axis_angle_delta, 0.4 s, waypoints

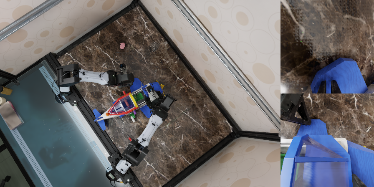R 420 -45 112, 8 70 -71, 99 -12 -1, 58. L 376 109 26, 42 -13 -90, 79 -43 43, 7. Camera 262 -157 1346, 9 12 -99, 81 -59 0

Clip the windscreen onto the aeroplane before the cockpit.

right position: -0.5 0.4 0.4; rotation: 0.77 0.23 0.59 2.2; gripper: 7.2
left position: 0.0 0.0 0.0; gripper: 0.7
